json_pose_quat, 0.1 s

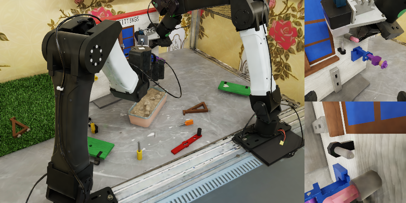R 502 -157 161, 54 25 -80, 83 3 56, 0. L 363 -61 168, 85 -51 -12, -52 -85 0, 92. Camera -355 291 545, 73 -39 -56, -47 -88 0
{"right": {"position": [0.502, -0.157, 0.161], "rotation": [0.121, 0.635, 0.706, 0.289], "gripper": 0.000}, "left": {"position": [0.363, -0.061, 0.168], "rotation": [0.177, 0.722, -0.203, 0.637], "gripper": 0.092}}

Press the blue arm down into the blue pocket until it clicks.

{"right": {"position": [0.499, -0.156, 0.147], "rotation": [0.107, 0.640, 0.710, 0.273]}, "left": {"rotation": [0.177, 0.722, -0.202, 0.638]}}
